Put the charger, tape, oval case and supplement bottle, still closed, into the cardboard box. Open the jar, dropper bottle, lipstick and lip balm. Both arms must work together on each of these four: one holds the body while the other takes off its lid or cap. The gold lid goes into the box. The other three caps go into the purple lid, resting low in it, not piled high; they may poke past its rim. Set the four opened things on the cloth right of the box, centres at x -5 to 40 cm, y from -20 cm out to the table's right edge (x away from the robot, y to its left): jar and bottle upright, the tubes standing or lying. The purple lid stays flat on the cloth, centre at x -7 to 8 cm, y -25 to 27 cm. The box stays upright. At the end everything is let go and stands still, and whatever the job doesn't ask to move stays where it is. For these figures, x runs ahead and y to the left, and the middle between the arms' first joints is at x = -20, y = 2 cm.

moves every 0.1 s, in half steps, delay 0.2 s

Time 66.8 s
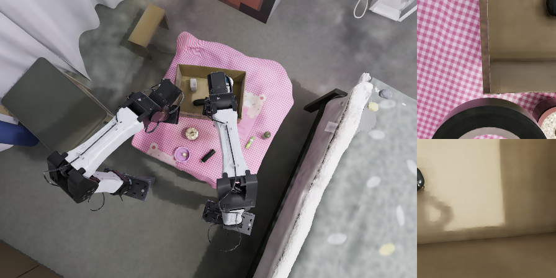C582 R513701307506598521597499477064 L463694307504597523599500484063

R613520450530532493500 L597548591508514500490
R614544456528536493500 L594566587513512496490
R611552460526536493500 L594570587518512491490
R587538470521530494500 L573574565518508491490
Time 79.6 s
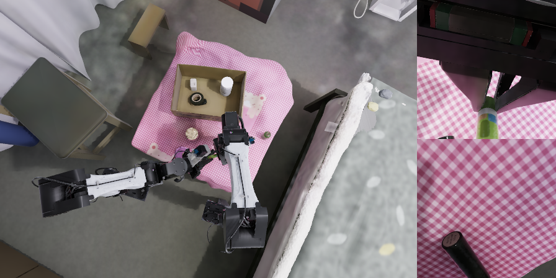C582 R512712267487599491534496406013 L502706263583548528543478412015

L498502498500502500487
L498502498500502500487
R506502503501502496490
R511504504501502492490 L498502498
R521508508502502488490 L496500497
R532510512505502483490 L495500495
R541514518506504479490 L495498495
R549518521507504475490 L493498495
R560522526508504469490 L491496492500502498490
R571524525509506465490 L489496492
R578526529509506461490 L489496492
R586528532510506459490 L487494492
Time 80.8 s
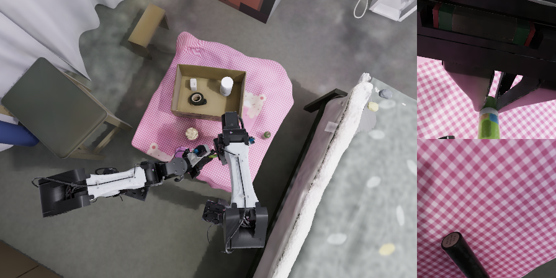C582 R512712267487599491534496406013 L502706263583548528542478412014

R578526531509506463490 L489494492
R550520526507504475490 L491498492
R526514515503502484490 L493502493
R516512503500502490490 L493502495
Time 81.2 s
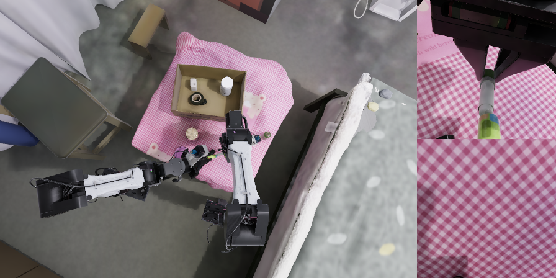C582 R521714271501600495531495405013 L501705263584546528541478412014

R513510498497502493490 L493502495
R509510496497502495490 L493502495
R509510496 L493504495
R507508495 L493506497
